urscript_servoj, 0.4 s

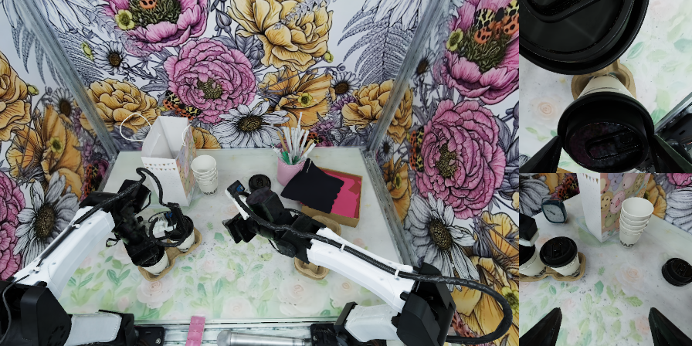R joints 49 74 59 -19 4 2, 269 -4 239, 58 59 -56, 71 -71 0, 83. L joints -9 76 62 -74 2 46, 216 264 140, 3 -5 -100, -82 -57 1, 83. Camera -135 -59 896, 64 -1 -77, -2 -100 0
servoj([0.8629, 1.2996, 1.0265, -0.3273, 0.0641, 0.0410]) # right
rq_move(30) # right
servoj([-0.1540, 1.3351, 1.0814, -1.2843, 0.0394, 0.8093]) # left
rq_move(31) # left

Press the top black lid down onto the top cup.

rq_move(28) # right
servoj([-0.1047, 1.3364, 1.3441, -1.5013, 0.0325, 0.7883]) # left
rq_move(34) # left
